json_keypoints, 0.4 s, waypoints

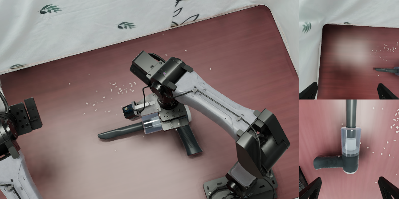R 237 -87 136, -2 -1 -100, 100 -1 -2, 94. L 276 278 311, 47 0 -88, 2 -100 1, 95. Camera -81 57 1312, 29 -9 -95, -28 -96 0
{"right": {"points": [239.3, -85.6, 256.0, 180.4, -86.6, 136.9, 294.5, -87.2, 135.1]}, "left": {"points": [219.5, 278.5, 417.1, 277.6, 221.1, 312.1, 275.1, 335.6, 310.6]}}

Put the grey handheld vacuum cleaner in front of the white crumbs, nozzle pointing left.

{"right": {"points": [238.2, -86.4, 260.2, 180.0, -86.5, 140.6, 294.6, -88.2, 139.8]}}
